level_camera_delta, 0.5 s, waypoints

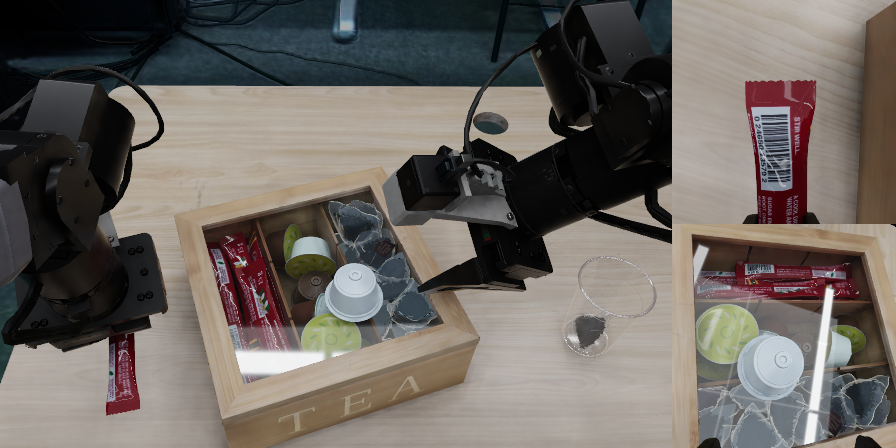R 78 398 324, -70 71 10, -18 -31 93, 66. L -185 460 290, -8 96 28, 95 -1 32, 21. Camera 552, 1 75 66, 100 -1 0

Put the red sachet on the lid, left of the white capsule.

R607449496491562487501 L584451520494501500495
